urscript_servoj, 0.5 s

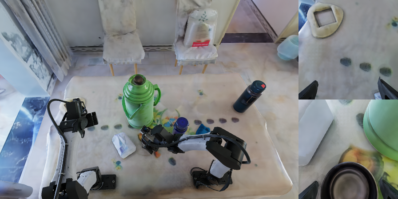R joints 57 96 38 10 0 -1, 211 28 28, 35 57 -74, 85 -53 0, 91. L joints 9 63 52 -46 -3 -5, 279 357 170, 54 15 -83, 27 -96 0, 91. Camera -122 46 970, 54 -3 -84, -4 -100 1
servoj([0.9895, 1.6770, 0.6622, 0.1672, -0.0066, -0.0107]) # right
rq_move(1) # right
servoj([0.1623, 1.0998, 0.9143, -0.8064, -0.0582, -0.0898]) # left
rq_move(2) # left

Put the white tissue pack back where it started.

servoj([1.0827, 1.5050, 0.8035, -0.1434, 0.1109, 0.1144]) # right
rq_move(0) # right
rq_move(0) # left
